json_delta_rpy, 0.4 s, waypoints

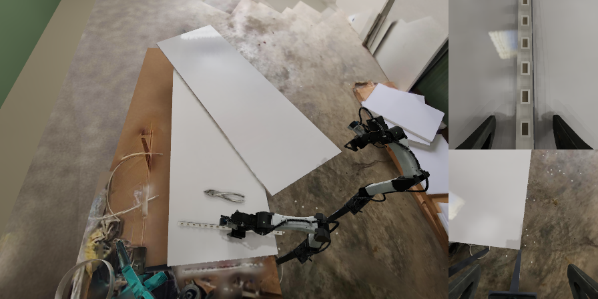R 272 -269 322, 48 2 -88, 4 -100 0, 94. L 321 574 212, 40 46 -79, 75 -66 0, 62. Camera 127 753 1402, 42 -31 -85, -59 -81 0

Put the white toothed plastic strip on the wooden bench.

{"left": {"position": {"x": 0.5, "y": 1.3, "z": -7.0}, "rotation": {"roll": -0.4, "pitch": 0.5, "yaw": 0.0}, "grip": 0.65}}
